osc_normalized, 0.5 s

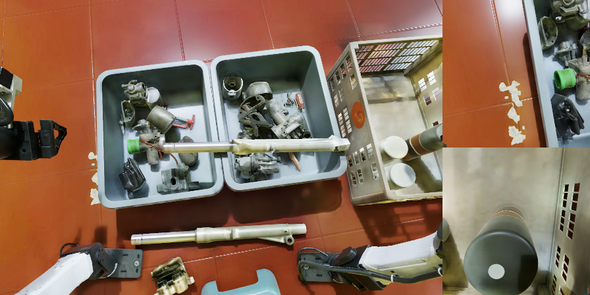R 305 -548 196, 24 3 -97, 16 -99 1, 89. L 267 352 295, 48 -1 -88, -1 -100 0, 91. Camera 102 -10 784, 27 2 -96, 2 -100 -1

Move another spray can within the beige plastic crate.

[0.039, 0.006, -0.147, 0.003, -0.002, -0.006, -0.96, 0.000, 0.000, -0.001, -0.001, 0.000, -0.001, -0.99]
